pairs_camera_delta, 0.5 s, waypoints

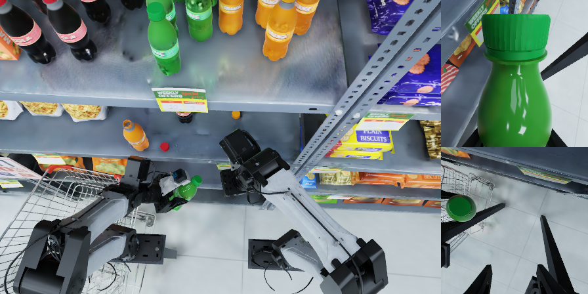R 35 106 797, -23 29 93, 95 -12 28, 47. L -122 148 911, 70 13 70, 33 81 -48, 52. Camera 910, 0 -37 -93

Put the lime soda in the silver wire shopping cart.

R: position x=-13 y=-86 z=+75 rotation rx=+13.3 ry=-2.6 rz=-2.4 grip=+6 | L: position x=-168 y=+7 z=+8 rotation rx=-13.0 ry=-26.4 rz=-12.3 grip=-12
